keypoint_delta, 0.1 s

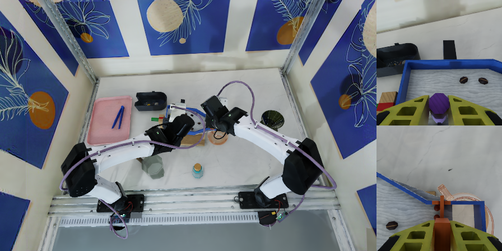R 75 773 492, -9 81 58, 98 16 -8, 11. L -86 733 490, 1 46 89, 98 16 -10, 14. Camera 935, -4 86 52, 100 5 0

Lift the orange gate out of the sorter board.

R500500500511501499489498501 L497458501483494504511498500
